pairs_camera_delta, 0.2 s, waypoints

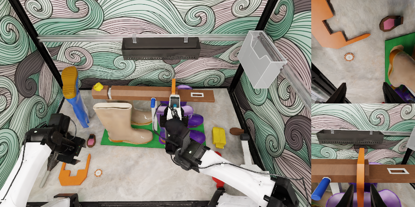R 72 5 701, 7 -75 66, 100 3 -8, 27. L -324 217 768, 15 46 87, 25 -87 42, 57. Camera 888, -1 -64 -77

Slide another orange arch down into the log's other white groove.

R: position x=+0 y=+0 z=+0 grip=+1 | L: position x=-22 y=+28 z=+7 rotation rx=-3.9 ry=-4.0 rz=-1.7
